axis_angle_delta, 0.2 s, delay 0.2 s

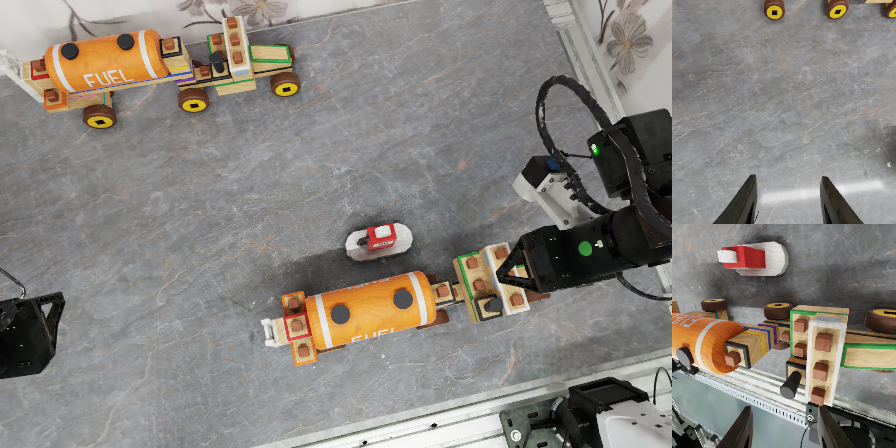R 208 -232 190, 1 42 -91, -1 -91 -42, 46. L 287 319 230, 55 -10 -83, -9 -99 6, 46. Camera 162 7 759, 26 -6 -96, -22 -98 0

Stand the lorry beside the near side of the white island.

right position: 0.3 -0.8 -0.5; rotation: -0.66 0.29 -0.69 4.5; gripper: 4.7
left position: 0.0 1.1 -0.5; rotation: 0.33 0.54 0.77 4.1; gripper: 4.7
